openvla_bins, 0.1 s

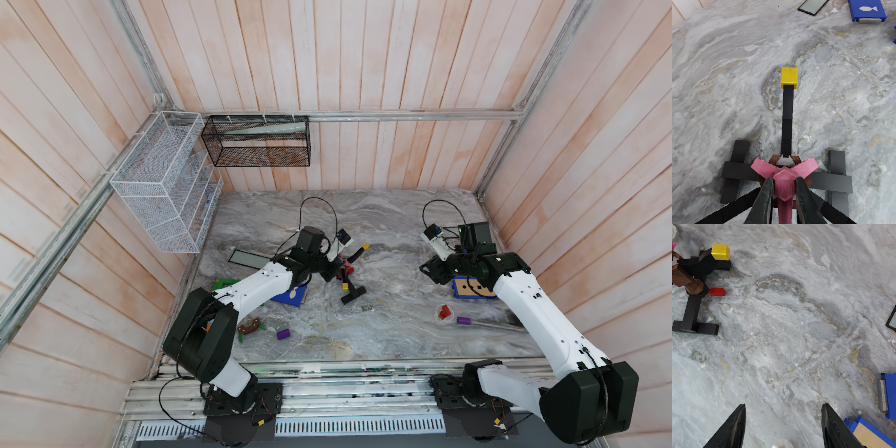R 269 115 809, -35 11 93, 81 -46 36, 52. L 13 114 875, 60 5 80, 61 63 -49, 16. Camera 880, 0 -63 -78

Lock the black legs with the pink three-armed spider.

128 128 128 128 128 128 147 128 129 128 128 119 117 0
